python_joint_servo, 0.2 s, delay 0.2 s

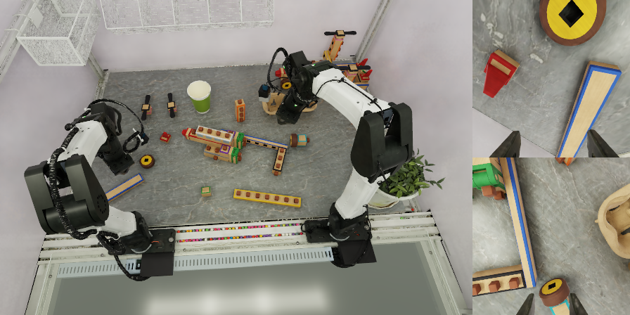R joints 18 101 84 -59 -9 -42, 352 -163 137, 17 23 -96, 87 -49 3, 29. L joints 13 82 53 -55 -10 62, 238 386 83, 4 20 -98, -75 -64 -16, 54. Camera -163 7 844, 47 -1 -88, -6 -100 -2
right.servo_j([0.308, 1.754, 1.458, -1.035, -0.160, -0.737])
right.gripper.move(0.029)
left.servo_j([0.221, 1.437, 0.923, -0.962, -0.180, 1.079])
left.gripper.move(0.054)

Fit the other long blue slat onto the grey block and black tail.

right.gripper.move(0.030)
left.servo_j([0.446, 1.376, 0.848, -1.026, -0.019, 1.429])
left.gripper.move(0.055)
